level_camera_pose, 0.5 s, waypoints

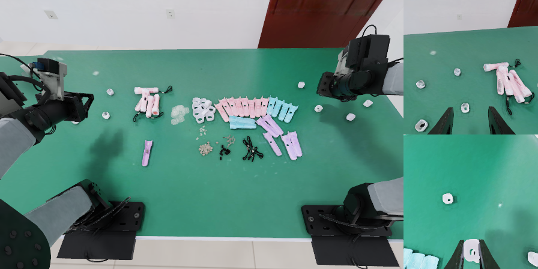R 409 436 451, 22 72 65, 95 -2 -31, 19. L -348 376 367, 13 45 88, 99 0 -14, 43. Camera 522, -2 85 53, 100 2 0
R602609363522572565595498469019 L413594342513545588599500486043

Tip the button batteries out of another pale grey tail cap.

R618611368555558560574499433016
